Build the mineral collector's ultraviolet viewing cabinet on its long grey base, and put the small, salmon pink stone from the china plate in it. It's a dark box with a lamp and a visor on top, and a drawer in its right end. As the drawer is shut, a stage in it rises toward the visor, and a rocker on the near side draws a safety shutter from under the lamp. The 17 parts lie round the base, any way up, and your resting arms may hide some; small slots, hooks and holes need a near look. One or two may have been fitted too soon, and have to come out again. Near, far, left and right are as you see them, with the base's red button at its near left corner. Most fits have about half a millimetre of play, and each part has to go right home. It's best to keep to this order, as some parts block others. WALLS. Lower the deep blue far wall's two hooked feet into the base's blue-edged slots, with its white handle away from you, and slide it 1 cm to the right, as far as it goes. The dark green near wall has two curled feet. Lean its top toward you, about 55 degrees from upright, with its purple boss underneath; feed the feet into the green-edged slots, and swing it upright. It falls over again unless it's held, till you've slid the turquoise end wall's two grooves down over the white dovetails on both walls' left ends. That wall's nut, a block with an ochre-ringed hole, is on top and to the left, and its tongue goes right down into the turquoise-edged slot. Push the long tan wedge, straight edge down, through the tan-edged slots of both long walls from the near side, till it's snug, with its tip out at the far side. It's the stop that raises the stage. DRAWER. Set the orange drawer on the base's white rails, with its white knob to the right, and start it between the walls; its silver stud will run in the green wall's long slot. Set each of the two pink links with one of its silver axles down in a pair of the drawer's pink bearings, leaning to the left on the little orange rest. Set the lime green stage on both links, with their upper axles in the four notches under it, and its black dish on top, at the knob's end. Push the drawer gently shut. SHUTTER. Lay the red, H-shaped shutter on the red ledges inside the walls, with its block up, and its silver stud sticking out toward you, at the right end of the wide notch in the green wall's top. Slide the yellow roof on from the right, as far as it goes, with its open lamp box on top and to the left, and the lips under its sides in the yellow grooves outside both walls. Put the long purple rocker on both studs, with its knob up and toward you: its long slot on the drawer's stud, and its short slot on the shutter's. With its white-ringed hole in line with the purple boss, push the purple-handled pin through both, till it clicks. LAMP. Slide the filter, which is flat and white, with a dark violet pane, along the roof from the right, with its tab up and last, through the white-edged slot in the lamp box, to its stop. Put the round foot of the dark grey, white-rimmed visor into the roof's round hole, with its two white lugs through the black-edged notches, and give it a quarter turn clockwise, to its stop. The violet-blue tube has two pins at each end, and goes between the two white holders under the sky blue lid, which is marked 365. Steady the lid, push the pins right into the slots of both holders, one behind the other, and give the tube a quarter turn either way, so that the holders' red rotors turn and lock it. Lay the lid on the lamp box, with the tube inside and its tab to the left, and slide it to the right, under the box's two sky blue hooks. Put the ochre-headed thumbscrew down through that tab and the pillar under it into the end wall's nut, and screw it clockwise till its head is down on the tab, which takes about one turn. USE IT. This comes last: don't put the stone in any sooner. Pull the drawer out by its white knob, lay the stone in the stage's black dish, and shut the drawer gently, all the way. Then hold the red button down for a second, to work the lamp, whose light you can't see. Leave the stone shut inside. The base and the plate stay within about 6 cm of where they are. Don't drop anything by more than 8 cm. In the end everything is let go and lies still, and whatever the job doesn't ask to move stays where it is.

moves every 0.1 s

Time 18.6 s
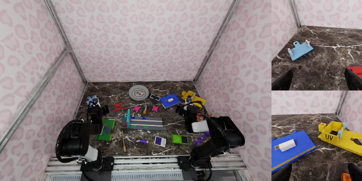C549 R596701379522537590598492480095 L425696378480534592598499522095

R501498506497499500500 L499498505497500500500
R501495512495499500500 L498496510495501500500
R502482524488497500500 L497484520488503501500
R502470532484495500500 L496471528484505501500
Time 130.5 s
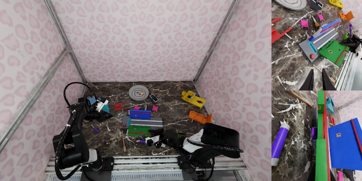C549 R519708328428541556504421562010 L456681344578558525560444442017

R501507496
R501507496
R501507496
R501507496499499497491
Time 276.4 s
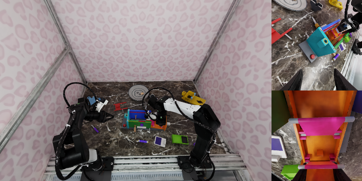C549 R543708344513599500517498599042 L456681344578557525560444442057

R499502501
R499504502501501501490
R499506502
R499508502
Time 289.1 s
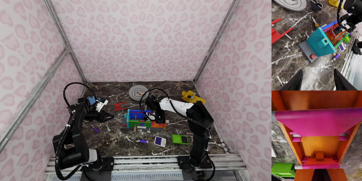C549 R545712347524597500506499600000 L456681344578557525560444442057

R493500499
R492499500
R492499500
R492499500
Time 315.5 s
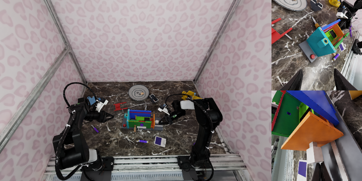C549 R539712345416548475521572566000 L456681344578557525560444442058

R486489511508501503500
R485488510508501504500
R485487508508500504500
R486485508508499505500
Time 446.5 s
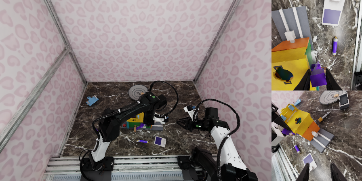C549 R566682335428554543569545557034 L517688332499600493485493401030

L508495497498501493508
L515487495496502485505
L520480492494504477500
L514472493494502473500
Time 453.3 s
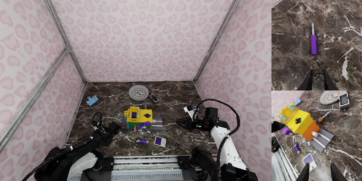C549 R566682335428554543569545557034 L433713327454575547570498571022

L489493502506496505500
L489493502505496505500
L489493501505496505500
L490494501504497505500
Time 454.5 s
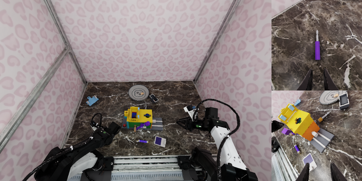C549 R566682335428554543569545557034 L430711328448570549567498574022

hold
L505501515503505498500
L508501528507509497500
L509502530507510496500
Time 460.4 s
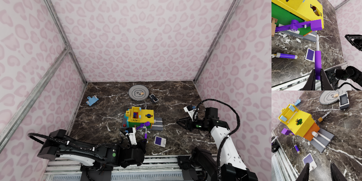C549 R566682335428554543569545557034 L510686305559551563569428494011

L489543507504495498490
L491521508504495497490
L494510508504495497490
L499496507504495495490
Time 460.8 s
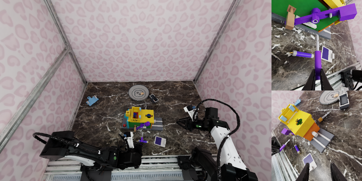C549 R566682335428554543569545557034 L506699305556554563573432494011

L501491507504495495490
L501488507504495495490
L501488507504495495490
L505489511504497494490
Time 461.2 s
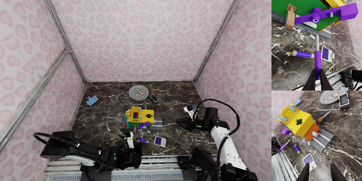C549 R566682335428554543569545557034 L506699305556553563572430495011

L509489514504498493490
L503496517504497496490
L499501516503497499490
L499500510503498500490
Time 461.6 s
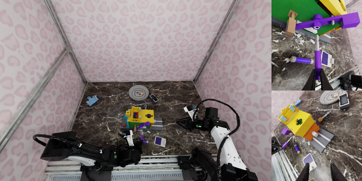C549 R566682335428554543569545557034 L506700309556551566570429496011

L500498506
L502495503
L502495503
L501495503
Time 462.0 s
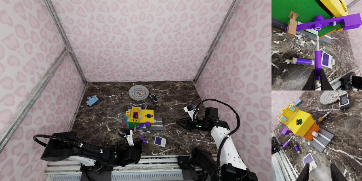C549 R566682335428554543569545557034 L506700310555551566570429496011

L501496503
L501496503
L500497503
L500498502
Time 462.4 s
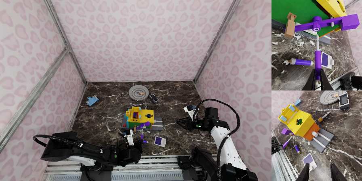C549 R566682335428554543569545557034 L507700310556550566570429495011

L499498502
L499498501
L499498501
hold
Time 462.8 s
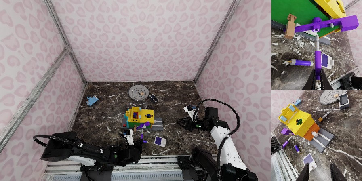C549 R566682335428554543569545557034 L506700310555549567570429495011

hold
hold
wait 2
L500500502500499501490
L500501504501498502490
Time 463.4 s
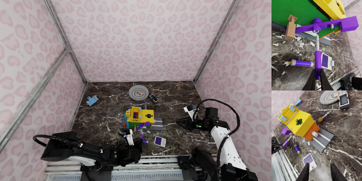C549 R566682335428554543569545557034 L506700311555549568570429495011

L500500504
L500500503
L501498502
L502498502
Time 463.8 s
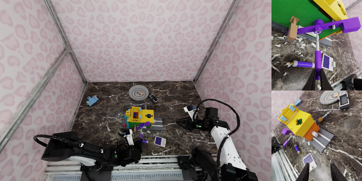C549 R566682335428554543569545557034 L506700311553549569571430495011

L502498501
L502498501
L502498501
hold
hold
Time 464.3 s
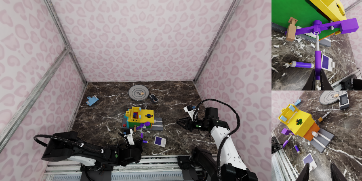C549 R566682335428554543569545557034 L506699311553549569571430495011

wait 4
L500500501
hold
hold
hold
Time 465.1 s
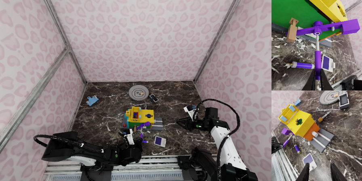C549 R566682335428554543569545557034 L506700312553549569571430496011

L502500500499502500490
L503500501
L503499503
L504499503
L505498504499503498490
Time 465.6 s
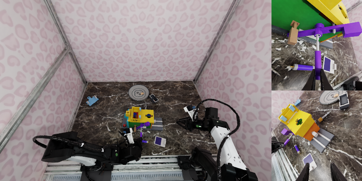C549 R566682335428554543569545557034 L506700314552550569572431496011

L505498504500502498490
L503499504
L502500504
L502500502
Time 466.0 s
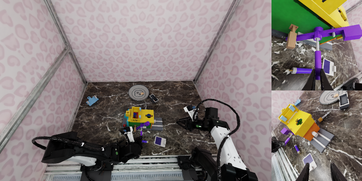C549 R566682335428554543569545557034 L506699316552550569572431496011

hold
L502501498
L501501498
L501501498
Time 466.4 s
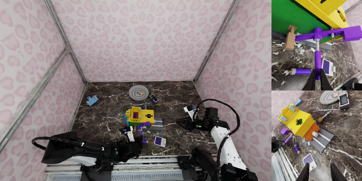C549 R566682335428554543569545557034 L506699316553549569572430495011

L500502498
L500502499
L500502499
hold
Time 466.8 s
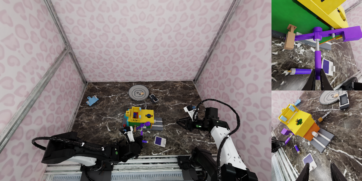C549 R566682335428554543569545557034 L506699316553549569571430495011

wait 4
L499499499
L499498499
L499498500
hold
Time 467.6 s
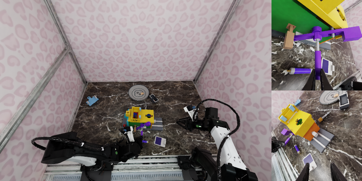C549 R566682335428554543569545557034 L507699315554549568571429495011

L500499501
L500499502
L501499504
L501498505
L502498506
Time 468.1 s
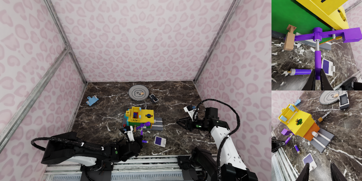C549 R566682335428554543569545557034 L506699316554550568571430495011

L503497507
L503497509
L503497509
L503498509
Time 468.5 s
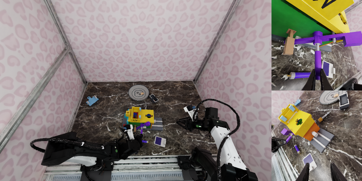C549 R566682335428554543569545557034 L506699319554550568571430495011

L504498509
L503498509
L501498510501499500490
L501498508
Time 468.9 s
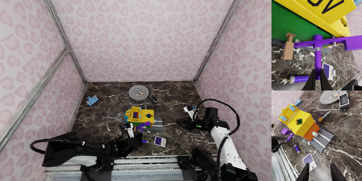C549 R566682335428554543569545557034 L507699321554550568571430495011

L500497508501497500490
L499496509502496500490
L499496509502496499490
L499495509502496499490
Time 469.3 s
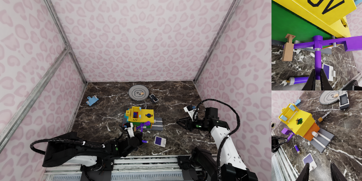C549 R566682335428554543569545557034 L507699322554550568571430495011

L498495509502496499490
L499495507502496499490
L499496506502496500490
L499495506502496500490
L499495506502496500490
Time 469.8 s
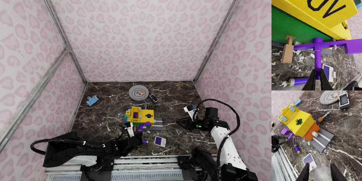C549 R566682335428554543569545557034 L507699322554549568571430495011

L499495506502496500490
L499495506502496499490
L499496505502497499490
L498496504501497499490
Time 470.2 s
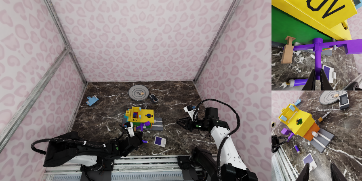C549 R566682335428554543569545557034 L507699322553549569571430495011

L498496504501497499490
L499496504501497499490
L499496504
L499496504
L498496503
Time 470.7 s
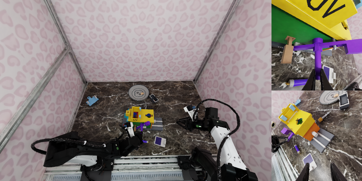C549 R566682335428554543569545557034 L507699323553549569571430496011

L498496503
L498496503
L499497503
L498497503
L498497503
L499497503
L499497503
L499497502
L499497502
L499497502
L499497502
L499497502
L500498500501500499490
L501499499500500499490
L501499499500500500514
L501499499500500500509
L502500498500501500507
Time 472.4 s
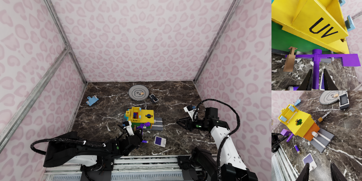C549 R566682335428554543569545557034 L504695327546544578570429499021

L509511486495509501500
L512519480491514503500
L514521478491515503500
L513521479491515503500
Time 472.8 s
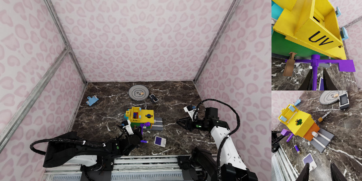C549 R566682335428554543569545557034 L504693328544542580569428499020

L512520480491515503500
L511519482491513503500
L510516484492512502500
L509511487494510501500
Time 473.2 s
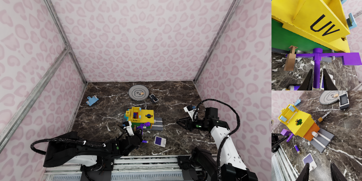C549 R566682335428554543569545557034 L505697325548546575571429498020

L508507490495508500500
L506504493497505500500
L505501496498503499500
L503500498
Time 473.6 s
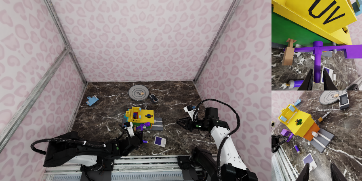C549 R566682335428554543569545557034 L506699323552549570571430497020

hold
L500498501
L500498502
L500498502
L500498502
L500498501
L500498501
L500498501
L500498501
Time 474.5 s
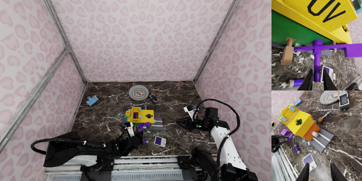C549 R566682335428554543569545557034 L507699323552549569571430497020

R495491518514494499500 L482506496499497508510
R490481535528487498500 L464514490498494516510
R470486544532475501500 L467499480497500516506
R454494545531467503500 L477483474497507514500
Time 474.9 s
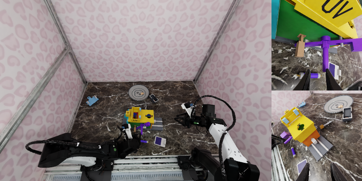C549 R561681342422548540559534573034 L501699318548555568576436498029

R442507533524464505500 L479462496497504507500
R439511523520466506500 L476448519496498501500
R448507513517473506466 L461460529496501508500
R456507507512478506466 L453475525496508517500
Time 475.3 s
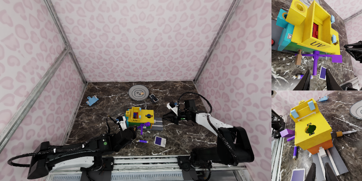C549 R543690346410541515529530591007 L493682326547554570574433502029

R470504504508486505486 L454498511495524528500
R479502502506490504500 L458511502493537536500
R488497503505494503500 L468521492490551534500
R493495503504496503500 L478522483487562529500
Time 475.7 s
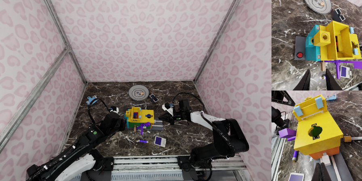C549 R537692346408539507520528594000 L476682334540572557590458490029

R489495508505499503500 L488517480489567513500
R484495513506500503500 L495508478491569497500
R481500507503499502500 L491490491499556480500
R484507500500498501500 L487473505508543469500
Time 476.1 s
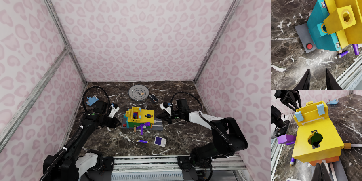C549 R533691347407536507517524596000 L466689336555581522580457457029

R491508498 L481467517513526467500
R496508499 L479468520516514470500
R496505503499502499500 L485473513513507477500
R495504505 L490478509509503483500
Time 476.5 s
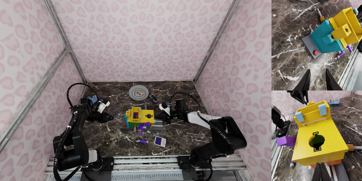C549 R531691347407536506516525596000 L456686344572565524565446446029

R492505504 L500481502506503488500
R491505503 L505483499504502491500
R489504502 L507485498502502492500
R489504502 L506486498501501493500
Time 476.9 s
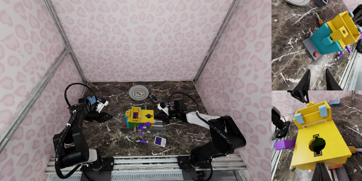C549 R528691347407536506516525596000 L455685345575562525563446444029

R491504501500501500500 L506486498501501493500
R492505499500500500500 L506486498501501493500
R495505500 L505488498501501494500
R496505500 L503492498501501496500
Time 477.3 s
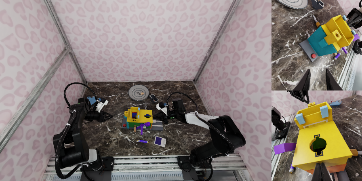C549 R526691347407535506515525596000 L456682344578558525560444443029

R497505500 L502496498
R498506500 L501498499
R498506500
R498506500
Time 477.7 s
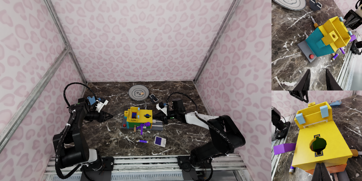C549 R526691347407535505515525596000 L456681344579556524559443442029

R498505500
R499503501
R499502500
hold
